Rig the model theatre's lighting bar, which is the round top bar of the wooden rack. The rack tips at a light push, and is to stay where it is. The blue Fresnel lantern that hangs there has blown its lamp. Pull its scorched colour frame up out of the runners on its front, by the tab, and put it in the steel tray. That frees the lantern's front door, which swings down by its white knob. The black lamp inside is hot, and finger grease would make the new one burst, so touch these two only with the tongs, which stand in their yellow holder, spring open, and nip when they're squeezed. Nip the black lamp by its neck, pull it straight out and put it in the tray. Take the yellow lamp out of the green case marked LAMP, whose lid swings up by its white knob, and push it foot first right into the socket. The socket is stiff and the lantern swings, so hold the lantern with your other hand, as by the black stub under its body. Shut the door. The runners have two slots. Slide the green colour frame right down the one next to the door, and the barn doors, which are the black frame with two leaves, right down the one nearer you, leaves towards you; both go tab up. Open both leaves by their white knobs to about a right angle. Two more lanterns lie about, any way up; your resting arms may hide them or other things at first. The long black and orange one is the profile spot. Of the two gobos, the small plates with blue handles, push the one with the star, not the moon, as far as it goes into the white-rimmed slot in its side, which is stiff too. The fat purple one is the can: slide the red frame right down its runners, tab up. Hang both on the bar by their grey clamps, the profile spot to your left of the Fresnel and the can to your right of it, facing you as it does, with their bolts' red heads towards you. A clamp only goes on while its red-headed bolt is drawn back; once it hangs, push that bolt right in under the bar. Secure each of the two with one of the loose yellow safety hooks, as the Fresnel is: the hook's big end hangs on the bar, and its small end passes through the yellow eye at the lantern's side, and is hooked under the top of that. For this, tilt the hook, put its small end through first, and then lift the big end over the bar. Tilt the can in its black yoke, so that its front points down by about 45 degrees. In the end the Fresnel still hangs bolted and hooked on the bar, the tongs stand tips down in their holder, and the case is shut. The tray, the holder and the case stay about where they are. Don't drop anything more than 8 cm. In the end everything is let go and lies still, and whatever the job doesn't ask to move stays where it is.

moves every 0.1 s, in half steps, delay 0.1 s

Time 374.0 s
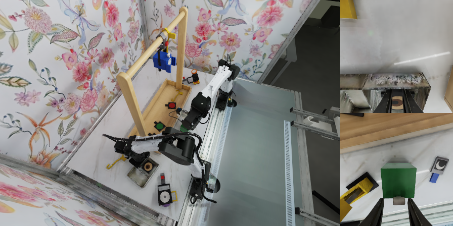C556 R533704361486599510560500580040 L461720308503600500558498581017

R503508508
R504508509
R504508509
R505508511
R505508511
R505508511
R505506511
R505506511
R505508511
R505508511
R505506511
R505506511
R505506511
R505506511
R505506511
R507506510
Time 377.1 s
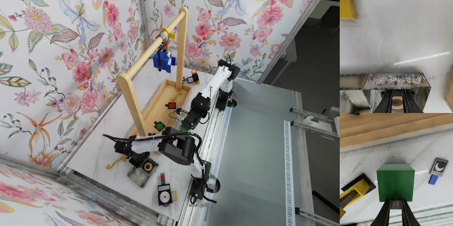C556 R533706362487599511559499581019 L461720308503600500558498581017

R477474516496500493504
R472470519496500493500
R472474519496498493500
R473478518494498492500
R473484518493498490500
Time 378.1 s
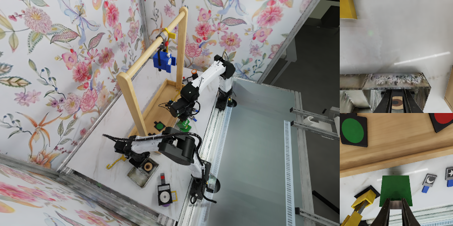C556 R521699371493600505561500580019 L461720308503600500558498581017

R473508511494496487500
R473512511492496488490
R481510503494496492504
R482514502494496492500
R483516499494496492500
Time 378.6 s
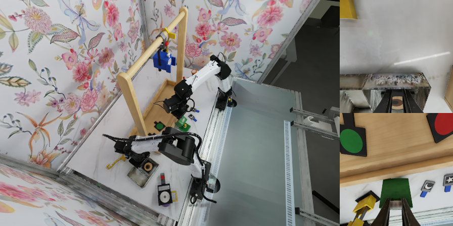C556 R516700375498600503560499580019 L461720308503600500558498581017

R479518502494498492490
R482518502496500493490
R481520501497500495504
R481520501
R479522502497500495500
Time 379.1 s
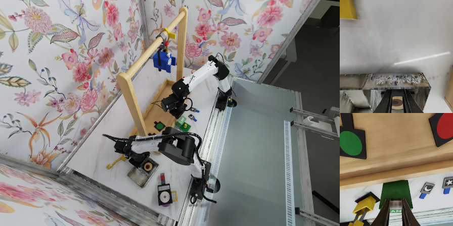C556 R514701376500600501559499581019 L461720308503600500558498581017

R478524503497502495500
R481522501497502495500
R486520497
R488516493
R490516492
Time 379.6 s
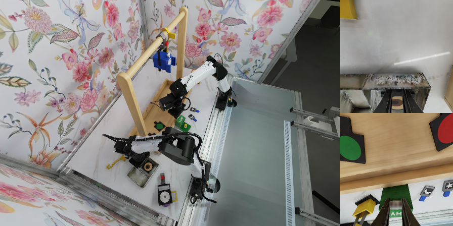C556 R513702378502600500559499581019 L461720308503600500558498581017

R490514492
R490516492
R490514492
R490516492
R490516492
R490514492
R490514492
R490516492
R490516492
R490516492
R490514492
R490516492
R493514493
R494512492
R494512492
R494512492
R494512492
R494512492
R494512492
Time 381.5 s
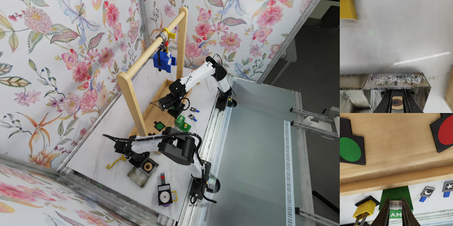C556 R512703378502600500559498581019 L461720308503600500558498581017

R499508491
R502506492
R503504493
R503504493
R504504492499500498524 L500500500500500500518
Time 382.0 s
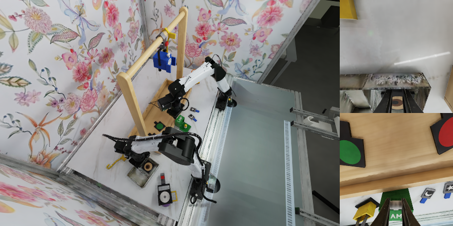C556 R511703378502600500560498580019 L461720308503600500558498581017

R503504491499500498524 L500500500500500500518
R504504492499500498515 L500500500500500500512
R507502496
R507502496
R508502497
R508478497 L500476500
R508456497 L500450500
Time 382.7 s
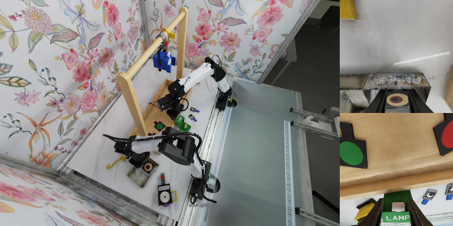C556 R510703378501600500560499580042 L461720308503600500558498581035

R512438499499498498500 L504432499
R521434506 L512422497
R536446514505494497500 L529432490499496503500
R543450517506492501500 L542444487501494504500
R551454526507486510500 L566454480502488506500
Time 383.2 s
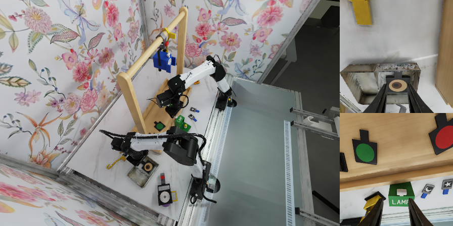C556 R509695377499600499559502580042 L461709308500600501558499581035

R554450531508482519500 L586464474501484504500
R543456524506484520500 L575472479502484503500
R531456521506482527500 L569466485503484508506
R527460523507480532500 L572464488503482508506
R531462525509478532500 L580462487503482508500
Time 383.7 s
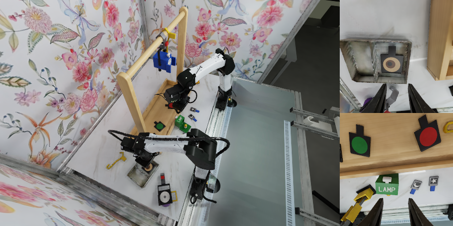C556 R518689382490599502552504585042 L475703305496600502551500586040

R528452524509478535500 L582454493504480509500
R522448522508480538500 L584454499503480508500
R520450523510480537500 L589456501502480506500
R514462517509486528500 L568472498501484502500
R512460518510486529500 L568474498500482500500
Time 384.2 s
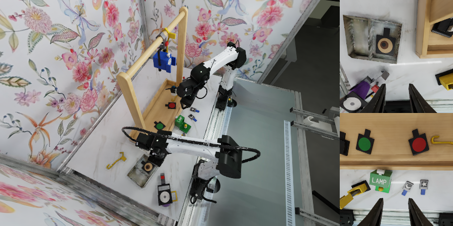C556 R525682386472596504540508591042 L489692305487599505543501590040

R515458519512484533500 L573472502500480500500
R522454522512484535500 L579466507499482503500
R522432522513482542500 L585460508502478506506
R518420524515482548500 L586462510501474504506
R516410523518482553500 L579468514499472506500
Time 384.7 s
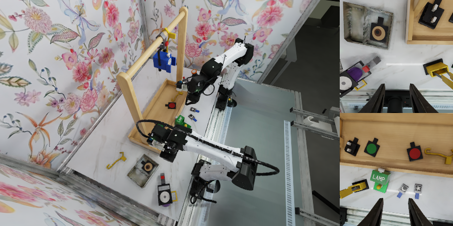C556 R528675389457590505530509595042 L500685309483598506537500593044

R512406526522484555500 L570470515499472506500
R507400524522488555500 L555472514500470507500
R501398523522492555500 L545474513501468509500
R500424522519496543500 L528482506500472507500
R496422519518500541500 L524486508501474509500
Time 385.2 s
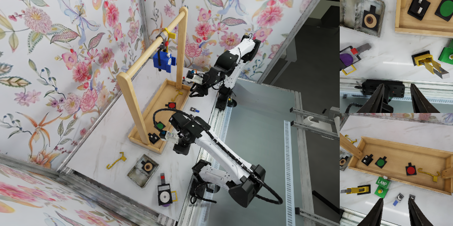C556 R531657391429571507515506599042 L514679316480598506530501595046

R495414518517502544500 L522488512501474509500
R494416513515502540500 L519488511501480509500
R492398513510502544500 L518492517501478509505
R488386515509506547500 L518494519501478512505
R489390512508506545500 L519496521501480512500
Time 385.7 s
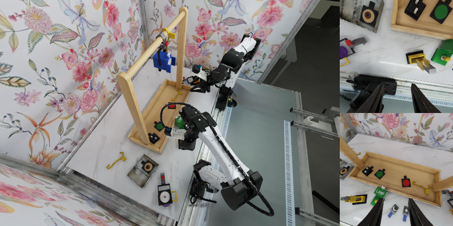C556 R530645391417555512513498599042 L520678321477597505522500598050

R488386511508508545500 L515500526503478512500
R485384510508510545500 L513504530503476512500
R484384508508512545500 L513506534503478512500
R477386506507516543500 L512512543504478514500
R473390503508518540500 L509516549507478514500
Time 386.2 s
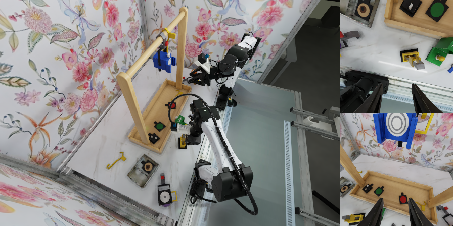C556 R526628391407533518517495598042 L525680328473596502515502599050

R472398502506518537500 L506516549507480514500
R468398502504520535500 L501520545509482513505
R463396503503522537500 L496520541509484513505
R469410501499520532500 L493516529508486512500
R467418505497520528500 L489520517507490510500
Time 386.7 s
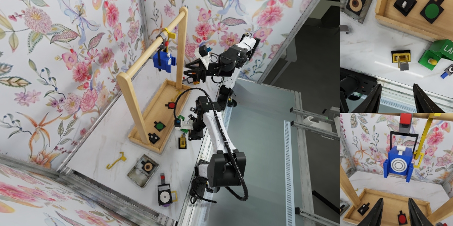C556 R519613388405514527526492596042 L528685337469595501506501600054

R468422507495520525500 L486520504504494509500
R471426507494518523500 L486522497500496507500
R474440508493516519500 L487516494500498507500
R479452509494512516500 L488510493499498506500
R482458509493510514500 L492508491497498507500
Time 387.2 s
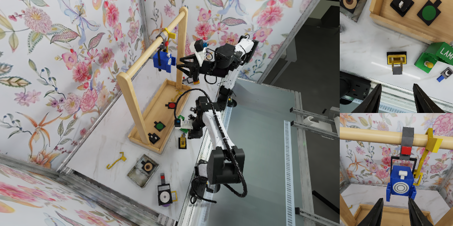C556 R512605387407505535535494593042 L527688339468595503505498600054

R487464509493508512500 L491506489497498507500
R493468507492506510500 L492506488497498507500
R494472509492504510500 L489506488496498505500
R492478513493504507500 L491506487496498505500
R490482514494502506500 L491506487496500505500
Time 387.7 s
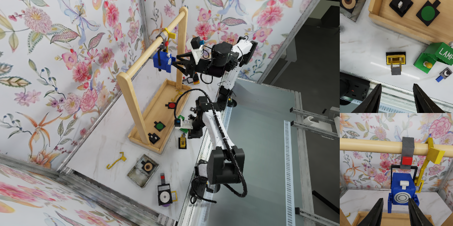C556 R508602387408502539539496592042 L527688339468595504504497600054

R489484512494502506500 L491506487496500505500
R494486506494498506500 L491506487496500505500
R498486501494496506500 L491506487496498505500
R502484499494496506500 L491506487496498505500
R502486499494496506500 L491506487496498505500
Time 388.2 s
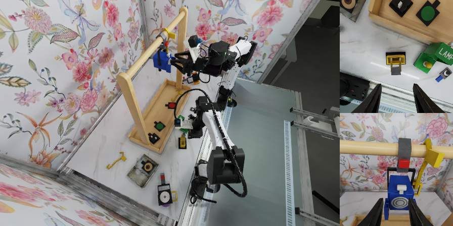C556 R506601389409502542541496591042 L527688339468595504504497600054

R502486499494496506500 L491506487496498505500
R502486499494496506500 L491506487496500505500
R502486499494496506500 L492504488496500505500
R503488501496498505500 L494502492
R502488499495498503500 L494500494
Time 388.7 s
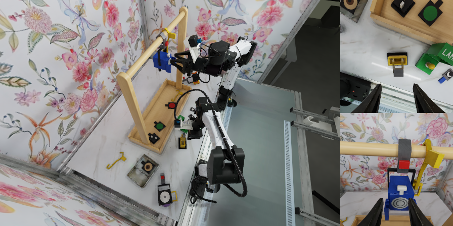C556 R506601389409502541541497591042 L527688338467594503504499600054

R503488501495498503500 L496500493
R502490499495496503500 L497500495
R503492501495496503500 L497500495
R503492501495496503500 L497500495
R503492501495496503500 L497500495
R504492502495498503500 L497500495
R504492502495498503500 L497498495
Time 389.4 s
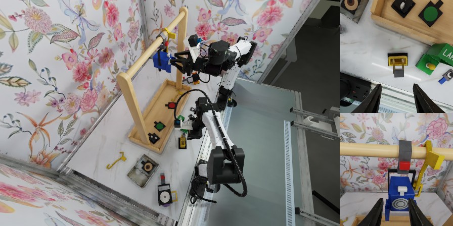C556 R506600389409502541541497591042 L527689338467594502504499600054

R503492501495496503500 L498498497
R503492501495496503500
R503492501495496503500
R504492502496498505500
R504492502496498505500
R503492501495496503500
R503492501495496503500
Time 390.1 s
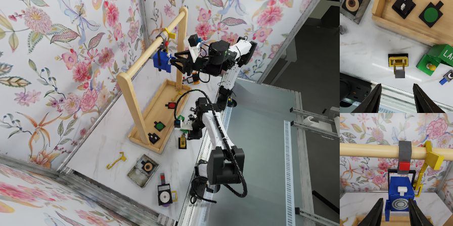C556 R506600389409501541541497591042 L526689338466594502504499600054

R503494501495496503500
R504492502495498503500
R504492502495498503500
R504492502495496503500 L496512501
R503492501495496503500 L489524502500498500500
R503492501495496503500 L486534504500498500495
R504492502495498503500 L483536511503498501495
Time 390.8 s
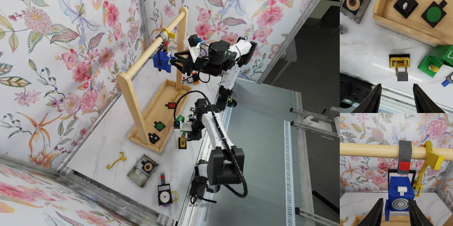C556 R506600389409502541541497591042 L525692336466594501503500600053

R504492502495498503500 L484536516503500501494
R503492501495496503500 L483538518
R503492501495496503500 L483540518503500501500
R503492501495496503500 L483538518
R504492502495498503500 L488528518
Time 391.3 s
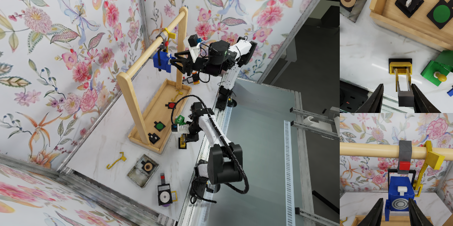C556 R506600389409502541541496591042 L522699337466594500501500600047

R504492502495498503500 L491522518
R503492501495496503500 L491520516
R504492499493496504500 L491522511
R503492501493496504500 L491522508
R503492501493498504500 L492522510
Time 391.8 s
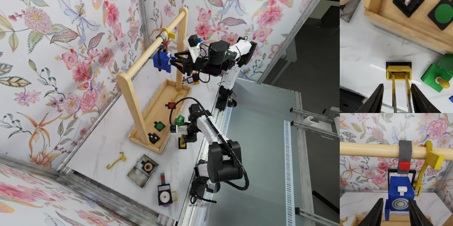C556 R506600389409502541541496591042 L521702338466594501501499600047

R503492501495498503500 L492520510
R503492501495496503500 L492520510
R503492501495496503500 L494514509
R503492501495496503500 L496510508
R504492502494498506500 L497508507
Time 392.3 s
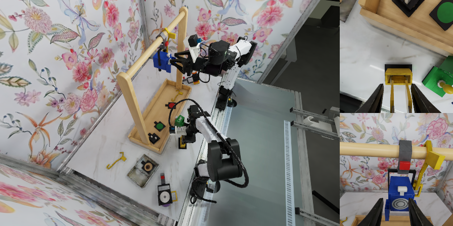C556 R506600389409502541541496591042 L520704338465594502501498600047

R503492501494498506500 L499506506
R503492501493496504500 L498506504
R503494501495496503500 L498506504
R504494499 L498506504
R504494502 L499506506
R503494501 L499506506
R503494501 L499506503
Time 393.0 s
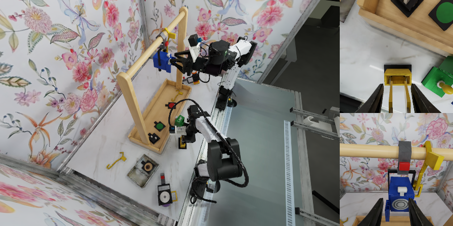C556 R506600389409501541541497591042 L520705339465594502502498600047

R504494502 L499504503
R504494502 L499504503
R503494501 L499504503
R504494499 L499504503
R504494499 L499504503
R504494502
R503494501
R504494499
